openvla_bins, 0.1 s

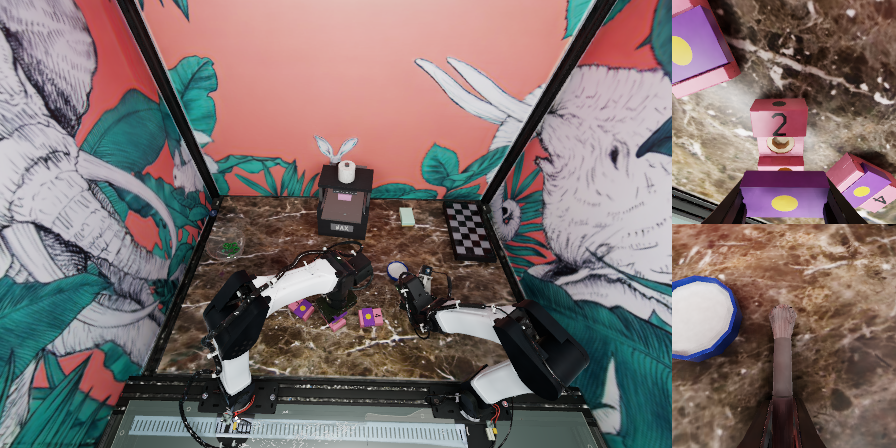R 263 233 911, 22 -3 98, 95 24 -21, 13. L 1 262 822, -1 64 77, 81 -44 38, 54. Camera 863, 1 -64 -77

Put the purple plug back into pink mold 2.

129 129 128 127 128 128 0 128 125 126 128 128 127 35
